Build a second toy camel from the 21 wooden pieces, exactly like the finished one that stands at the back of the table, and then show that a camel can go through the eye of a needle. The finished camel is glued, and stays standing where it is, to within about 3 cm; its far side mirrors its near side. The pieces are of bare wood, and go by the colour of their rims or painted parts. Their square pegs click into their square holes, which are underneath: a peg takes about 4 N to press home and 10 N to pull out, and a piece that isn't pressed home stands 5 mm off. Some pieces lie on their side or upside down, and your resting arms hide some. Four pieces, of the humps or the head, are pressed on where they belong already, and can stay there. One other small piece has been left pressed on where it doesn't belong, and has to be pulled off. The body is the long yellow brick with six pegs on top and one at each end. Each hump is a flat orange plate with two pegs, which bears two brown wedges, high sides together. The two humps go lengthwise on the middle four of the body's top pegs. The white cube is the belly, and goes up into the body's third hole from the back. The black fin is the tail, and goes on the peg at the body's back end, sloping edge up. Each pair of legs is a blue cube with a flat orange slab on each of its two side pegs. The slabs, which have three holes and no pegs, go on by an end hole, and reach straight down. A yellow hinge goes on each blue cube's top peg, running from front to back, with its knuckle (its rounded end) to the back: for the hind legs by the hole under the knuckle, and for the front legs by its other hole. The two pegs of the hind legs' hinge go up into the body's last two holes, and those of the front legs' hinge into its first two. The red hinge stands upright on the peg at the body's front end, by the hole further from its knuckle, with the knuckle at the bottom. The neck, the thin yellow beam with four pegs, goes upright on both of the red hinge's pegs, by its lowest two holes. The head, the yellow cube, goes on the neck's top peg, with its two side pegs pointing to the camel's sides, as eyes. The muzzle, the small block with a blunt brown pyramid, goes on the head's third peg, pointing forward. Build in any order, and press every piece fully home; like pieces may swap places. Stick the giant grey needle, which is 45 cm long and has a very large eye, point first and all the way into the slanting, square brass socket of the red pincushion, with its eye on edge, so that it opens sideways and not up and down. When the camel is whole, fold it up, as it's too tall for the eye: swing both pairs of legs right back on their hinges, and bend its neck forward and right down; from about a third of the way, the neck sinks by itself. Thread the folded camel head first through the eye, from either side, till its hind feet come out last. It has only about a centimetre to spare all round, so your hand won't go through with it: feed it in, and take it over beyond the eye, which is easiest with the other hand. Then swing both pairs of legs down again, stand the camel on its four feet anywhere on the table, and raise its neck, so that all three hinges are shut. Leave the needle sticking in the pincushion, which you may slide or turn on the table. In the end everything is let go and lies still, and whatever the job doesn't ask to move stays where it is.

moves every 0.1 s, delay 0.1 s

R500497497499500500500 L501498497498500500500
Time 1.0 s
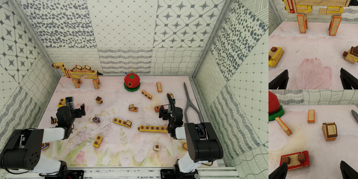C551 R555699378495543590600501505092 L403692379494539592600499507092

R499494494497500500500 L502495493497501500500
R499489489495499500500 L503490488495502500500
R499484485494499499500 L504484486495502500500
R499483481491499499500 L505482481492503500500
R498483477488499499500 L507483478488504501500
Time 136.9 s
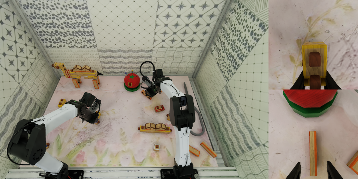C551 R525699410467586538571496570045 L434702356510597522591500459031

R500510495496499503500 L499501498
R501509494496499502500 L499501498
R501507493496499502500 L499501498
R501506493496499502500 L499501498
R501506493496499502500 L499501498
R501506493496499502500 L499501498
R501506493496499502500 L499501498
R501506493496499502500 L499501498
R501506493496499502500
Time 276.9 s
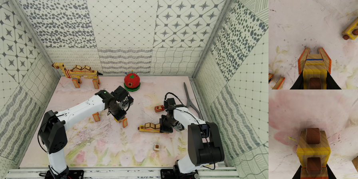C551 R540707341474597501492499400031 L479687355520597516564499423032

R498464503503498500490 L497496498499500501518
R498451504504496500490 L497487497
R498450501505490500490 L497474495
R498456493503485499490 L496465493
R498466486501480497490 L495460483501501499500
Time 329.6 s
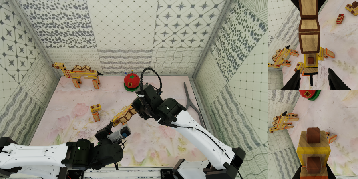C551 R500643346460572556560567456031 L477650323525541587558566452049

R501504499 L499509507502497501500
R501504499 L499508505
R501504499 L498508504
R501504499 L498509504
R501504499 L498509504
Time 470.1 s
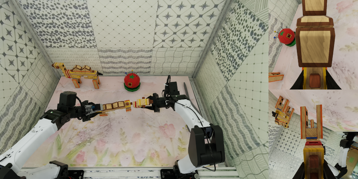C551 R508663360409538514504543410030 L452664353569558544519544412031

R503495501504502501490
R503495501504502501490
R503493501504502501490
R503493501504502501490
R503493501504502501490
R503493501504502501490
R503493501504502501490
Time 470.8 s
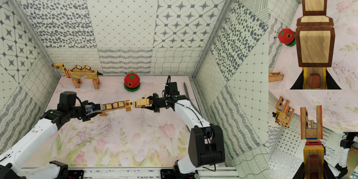C551 R508663360409538515503543410030 L452664353569558544519544412031

R503494501504502501490
R503496501503501500490
R502499502
R501501502
R501501502
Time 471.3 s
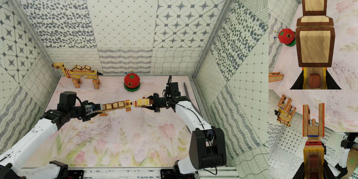C551 R509662360409537517502546411030 L452664353569558544519544412031

R501501502
R501500502
R501500502
R501500501
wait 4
R498499500501503499490
R495498498501505498490
R492499498501504498490
R491498499
R489499499500500500490 L501499500
R490501498 L503498499501501500490
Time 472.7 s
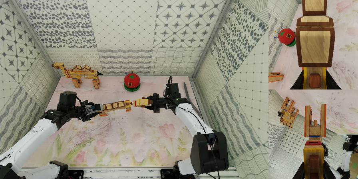C551 R508661360410538522499547412030 L452664353569558544519544412031

R492502498 L504497498501502499490
R494502500 L505495497501503498490
R497504505500501499490 L510493492501506496490
R499506509500502498490 L515490487501510494490
R500508511501503497490 L518488483501513493490
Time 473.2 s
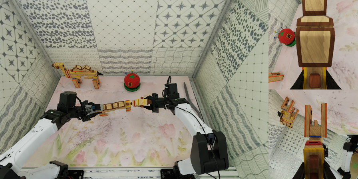C551 R507661360410538522499547412030 L452664353569558544519544412031

R502509514501505496490 L521486479500515492490
R500510515501499498490 L520487480500514492490
R498511515500493499490 L519487480500514492490
R496510515499488501490 L520487480500514492490
R496509512500485501490 L521486480501515492490
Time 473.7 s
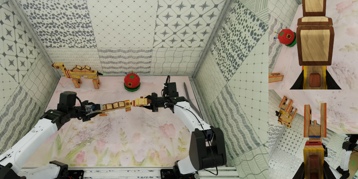C551 R506663362409537515504545411030 L452664353569557544519544412031

R495505507500484503490 L519487482501513493490
R494502503500484504490 L517489484501512494490
R493500498499485506490 L515490488501510495490
R492498494498486507490 L512491491502508496490
R490496490497489507490 L511491494502506497490
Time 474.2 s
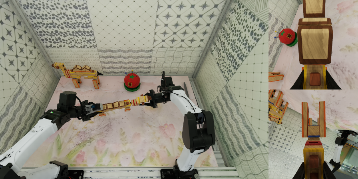C551 R505664365406535499517545412030 L452664354569557544520544412031

R488494487497491507490 L510491496502505497490
R489494487496494506490 L510491497502505497490
R487493489497494507490 L512489497503505496490
R485492488496494507490 L514487496503506495490
R483492487496493507490 L516485496504507494490
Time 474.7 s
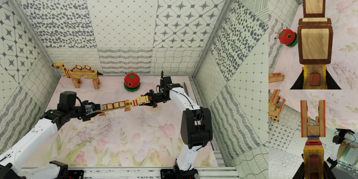C551 R505664365406534497519545413031 L452664354569557544518545413031

R482492486496493507490 L518483495504508493490
R481492486496493507490 L518482495504508493490
R482492486496493507490 L518482495504508493490
R482492486496493507490 L518482495504508493490
R482492485496493507490 L518482495504508493490
R482492485496493507490 L518482495504508493490
R482492485496493507490 L518482495504508493490
R482492485496493507490 L518482495504508493490
R482492485496493507490 L518483495504508493490
R482492485495493507490 L518482495504508493490
R487495490497495505490 L513487497503506495490
R493497495498497503490 L509491498502504496490
R500498498499498502490 L505495499501502498490
R505499500500499501490 L503498500500501499490
R508499503500500500490 L501500500500500500490
R508500503
R509500503
R507502500499504501490
R505504495498508502490
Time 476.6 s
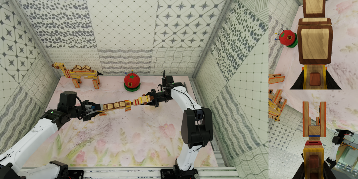C551 R508663366406535499519548414031 L453664354570556544518546413031

R502504492498509502490
R502496495499511502490
R502492501502512503490
R502495501501512502490
R502497501500511502490
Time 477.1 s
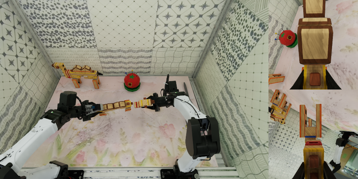C551 R509665361406533510507547412031 L453664354570556544518546413031

R502496505500508502490
R501497505500505501490
R500498505
R500499502
hold
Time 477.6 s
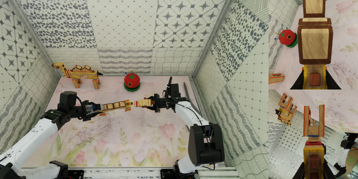C551 R510664362407532517501548412030 L452664354570557544518545413031

hold
hold
hold
R495500498499501501490
R491501497498502501490
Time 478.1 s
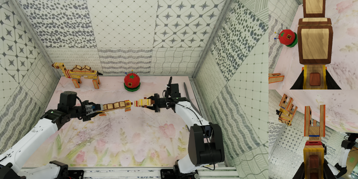C551 R510665362407532517500547412030 L452664354569557544518545413031

R489500497
R488499499
R488497499 L501498500500501499490
R490498498501498501490 L503497500501502499490
R492499499 L505496499501503498490
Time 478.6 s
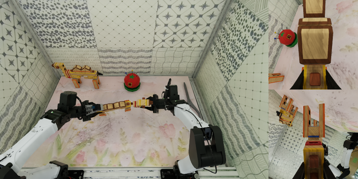C551 R507665362407532519498545411030 L452664354569557544518545413031

R494500501 L506495497501504497490
R496502505501500499490 L511492492501508495490
R497505509501502497490 L516490486501511493490
R499506512502503496490 L519488482500514492490
R500508513502504496490 L521486478500516491490
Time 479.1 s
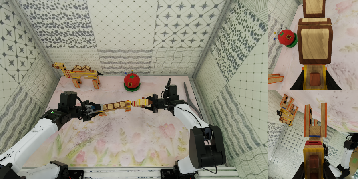C551 R507664362407532519498546411030 L453664353570557543518545412031

R499508514501498497490 L521486479501516491490
R498509515501493499490 L521486479500516491490
R496510515501488500490 L521486479501516491490
R494509511501484502490 L522485479501517491490
R494505507501483503490 L521486481502516492490
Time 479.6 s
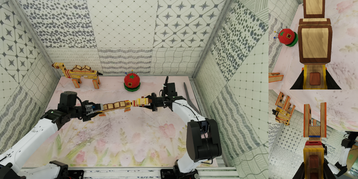C551 R506666365405531509506545411030 L452664354569557544520544412031

R493502503501483505490 L519487484502514492490
R492499498500484506490 L516488487503512494490
R492496493499486507490 L514490491503510495490
R490495489498489508490 L512490494503509495490
R489493487498492508490 L512490496504508496490
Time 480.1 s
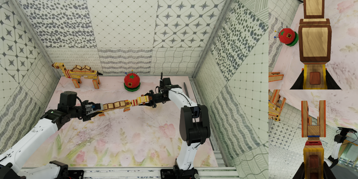C551 R505667367404528494518545413030 L452664354569557544520544412031

R489492488497494508490 L511490497504507496490
R487492489497494508490 L513488497504507495490
R485491488497493508490 L515486497504508494490
R483491487497493508490 L517484496505509493490
R481490486497493508490 L519482495505510492490
